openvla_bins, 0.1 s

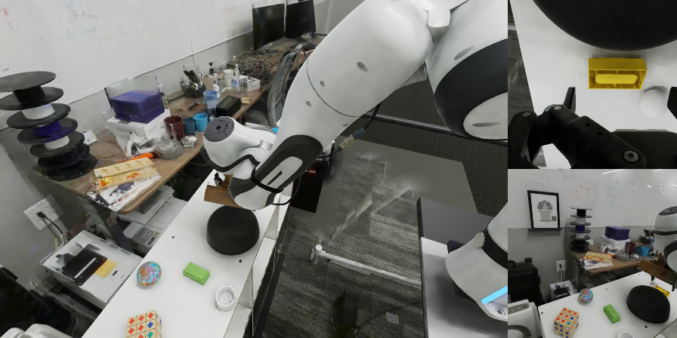R -39 80 806, 10 48 87, -97 -16 20, 88. Camera 633, 0 -77 -63

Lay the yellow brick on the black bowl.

129 132 134 128 128 128 255
